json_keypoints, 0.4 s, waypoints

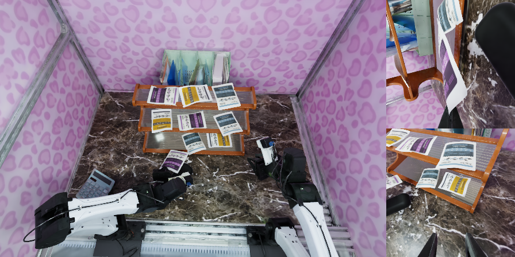R 250 -217 203, 67 47 -58, 49 -86 -14, 34. L 221 135 127, 84 4 -55, -55 -3 -84, 0. Camera -97 1 973, 52 2 -85, 4 -100 -1
{"right": {"points": [169.7, -273.5, 272.5, 236.3, -193.4, 207.1, 262.9, -240.1, 199.4]}, "left": {"points": [121.0, 130.4, 193.0, 215.8, 134.8, 118.9, 226.8, 135.4, 135.6]}}

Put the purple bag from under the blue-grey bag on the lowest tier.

{"right": {"points": [169.6, -273.4, 272.3, 236.1, -193.1, 207.0, 262.7, -239.9, 199.2]}, "left": {"points": [224.9, 150.9, 155.0, 321.7, 167.4, 85.3, 331.8, 169.0, 102.5]}}
